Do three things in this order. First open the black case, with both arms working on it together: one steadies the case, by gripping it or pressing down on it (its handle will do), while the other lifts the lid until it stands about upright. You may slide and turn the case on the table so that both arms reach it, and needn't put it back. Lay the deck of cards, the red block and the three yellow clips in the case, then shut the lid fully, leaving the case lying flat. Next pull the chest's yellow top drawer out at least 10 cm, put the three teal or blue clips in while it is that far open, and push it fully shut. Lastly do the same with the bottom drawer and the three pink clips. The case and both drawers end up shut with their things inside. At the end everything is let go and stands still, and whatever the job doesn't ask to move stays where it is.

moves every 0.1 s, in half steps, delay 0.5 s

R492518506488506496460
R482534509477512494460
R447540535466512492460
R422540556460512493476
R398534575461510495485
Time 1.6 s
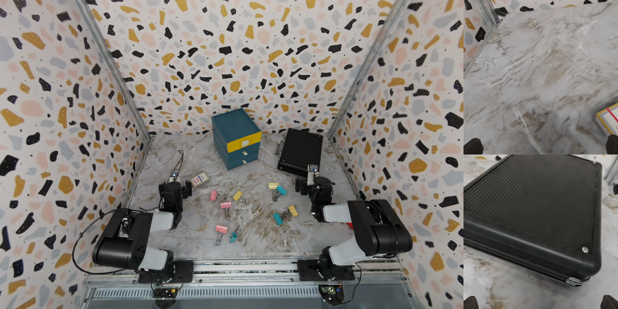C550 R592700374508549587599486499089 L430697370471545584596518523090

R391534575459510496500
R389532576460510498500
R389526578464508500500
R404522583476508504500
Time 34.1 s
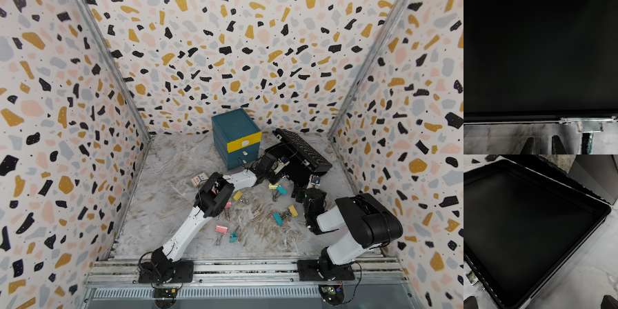C550 R591706366519546587597503478090 L566715394563564544553505415010

R513474523484492498500 L462586472478498524500
R513454527487492499500 L462586472478498524500
R517444532491492501500 L462586472478498524500
R520440534493492500500 L464586471478498524500
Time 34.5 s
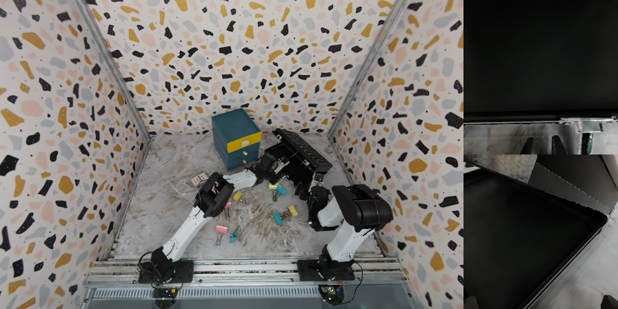C550 R596708371519544588598502478090 L566715394563564544553505415010

R525434538497490499500 L464586471478498524500
R530428545502490499500 L462586472478498524500
R537422552509490499500 L462586472478498524500
R552400564518494498500 L464586471478498524500
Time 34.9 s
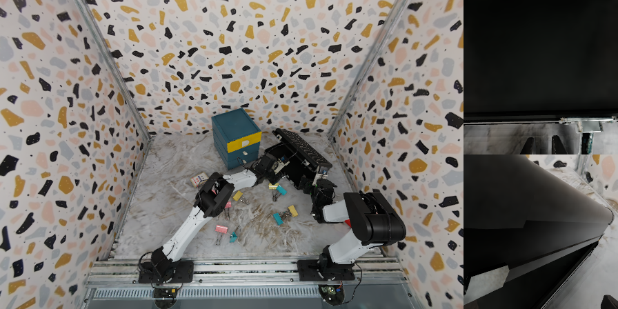C550 R600700375519544588598501479090 L566715394563564544553505415010

R567396568522498497500 L464586471478498524500
R571402568519498497500 L464586471478498524500
R574420568515496497500 L462586472478498524500
R576432567511494498500 L462586472478498524500
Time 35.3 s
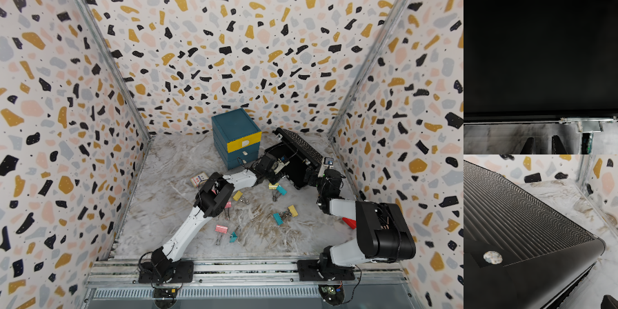C550 R603691380515546587598501482090 L566715394563564544553505415010

R579442565509496499500 L462586472478498524500
R580448562508496497500 L464586471478498524500
R576456557508496497500 L464586471478498524500
R571462553509498496500 L464586471478498524500
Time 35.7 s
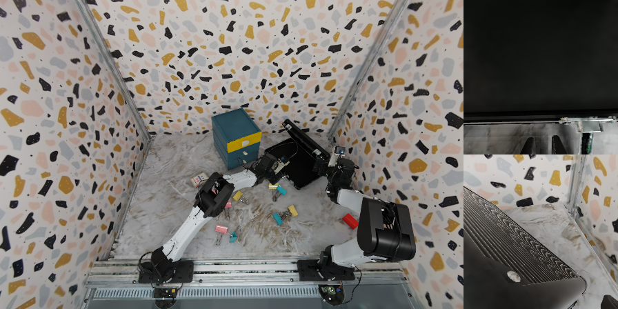C550 R612681387516542590598502482090 L566715394563564544553505415010

R565466548509498496500 L462586472478498524500
R562468543508500494500 L462586472478498524500
R544472531508500494500 L464586471478498524500
R529474522508500494500 L462586472478498524500
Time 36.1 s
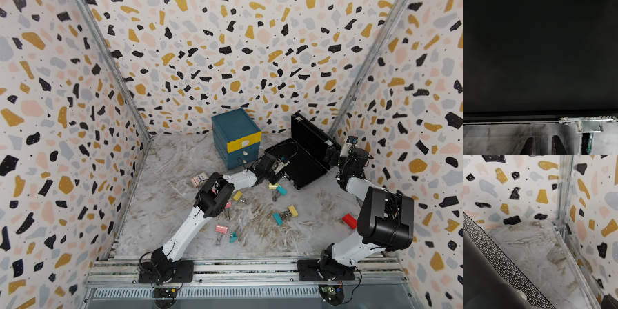C550 R626673397517539591598502481090 L566715394563564544553505415010

R517474515507498496500 L464586471478498524500
R516474513508498497500 L464586471478498524500
R514474514508498497500 L462586472478498524500
R516474513508498497500 L462586472478498524500
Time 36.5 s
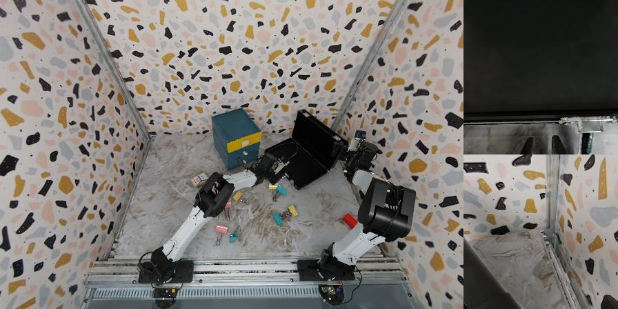C550 R635672403518538591598502480090 L566715394563564544553505415010

R513476513507498496500 L462586472478498524500
R508476509508500497500 L462586472478498524500
R504476507508500497500 L464586471478498524500
R503478505508500497500 L464586471478498524500
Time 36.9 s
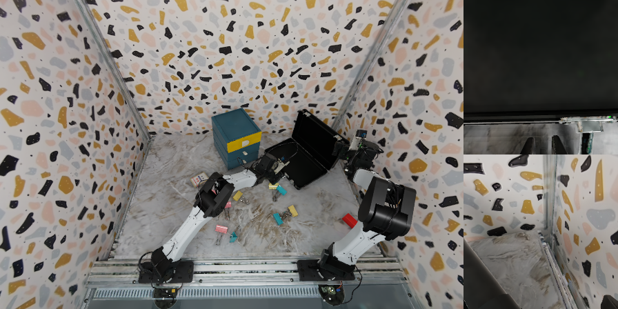C550 R636672404518538591598502479090 L566715394563564544553505415010

R502478503508500497500 L462586472478498524500
R502478503508500497500 L462586472478498524500
R501478504508500497500 L462586472478498524500
R501480504506500498500 L462586472478498524500
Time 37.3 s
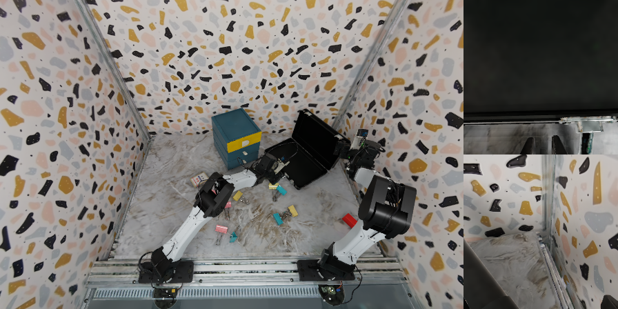C550 R638672405518538591598501480090 L566715394563564544553505415010

R502482503506500498500 L462586472478498524500
R502484503 L462586472478498524500
R501486502 L464586471478498524500
R501488502 L464586471478498524500
R501490502 L462586472478498524500
R500492500 L462586472478498524500
